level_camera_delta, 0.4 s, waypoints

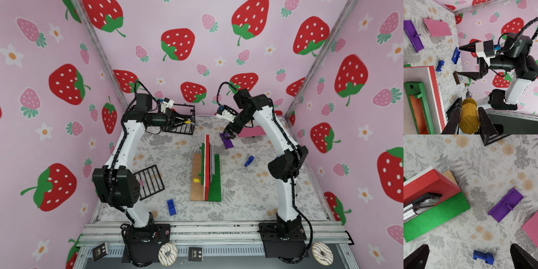R 139 638 533, -39 91 17, 50 6 86, 91. L -74 532 503, 92 31 24, 35 -93 -13, 19. Camera 878, 0 78 62, 100 0 0

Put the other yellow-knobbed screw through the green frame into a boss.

R551566502484516473501 L491540521476490489487
